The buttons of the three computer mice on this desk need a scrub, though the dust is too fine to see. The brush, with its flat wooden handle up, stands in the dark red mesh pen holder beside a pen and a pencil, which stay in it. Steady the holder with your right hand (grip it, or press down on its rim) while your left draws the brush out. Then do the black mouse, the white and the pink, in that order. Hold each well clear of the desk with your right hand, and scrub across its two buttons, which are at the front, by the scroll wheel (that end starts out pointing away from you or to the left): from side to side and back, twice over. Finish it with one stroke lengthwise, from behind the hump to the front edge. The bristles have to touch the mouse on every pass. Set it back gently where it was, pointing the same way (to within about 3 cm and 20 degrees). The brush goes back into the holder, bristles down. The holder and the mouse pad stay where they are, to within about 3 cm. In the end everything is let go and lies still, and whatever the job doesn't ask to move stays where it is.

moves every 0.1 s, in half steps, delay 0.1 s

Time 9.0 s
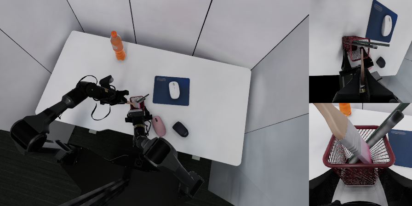C573 R477765323490549587599500512069 L464728321554584504583446514005

L474442496
L478458497
L486478498
L490488499
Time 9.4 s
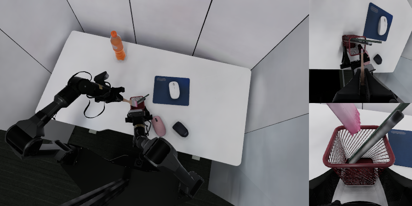C573 R477765323490549587599500512069 L461719320554584504583446514005

L491492501
L493492502
L493492502
L493494502
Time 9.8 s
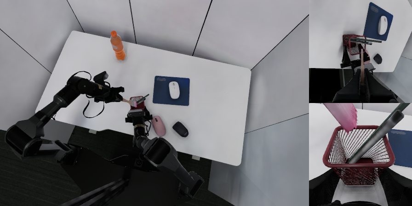C573 R477765323490549587599500512069 L461718320554584504583446514005

L493496502
L496496501
hold
hold
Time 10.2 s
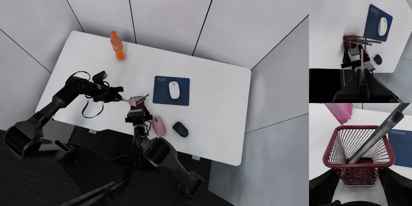C573 R477765323490549587599500512069 L460717320553584505583446514005

hold
hold
R500500500500500500521
R500500500500500500521
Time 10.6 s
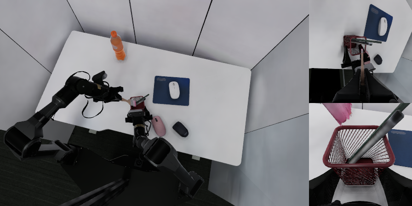C573 R477765323490549587599500512072 L460717320553584505583446514005

R500502500498500499513
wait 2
R499502497
R499502497
R499498491
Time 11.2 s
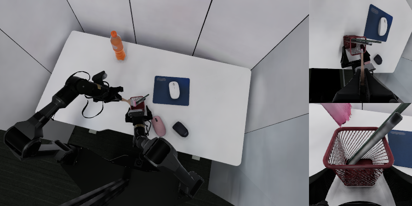C573 R477765323490549587599500512088 L460717320553584505583446514005

R499492483
R506478462
R508466442
R531460430500494500500
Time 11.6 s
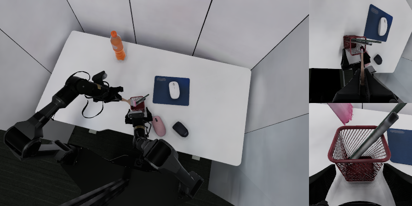C573 R478764319490550586599500512088 L460717320553584505583446514005

R552458431503490499500
R588470444503478499500
R607480457503470499500
R610490465500464500500
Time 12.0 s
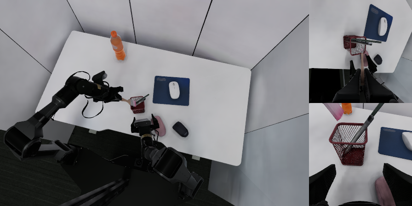C573 R488758308484551584598498520088 L460717320553584505583446514005

R604492466500462500500
R586492467499464502500
R576492468501466504500
R564492471501470504500
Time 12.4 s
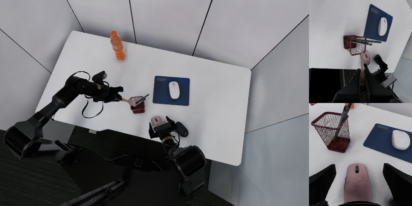C573 R507758302470554579593497537088 L460717320553584505583446514005

R559492473501472504500
R557492474501472503500
R557494472499472502500
R560494471499470502500
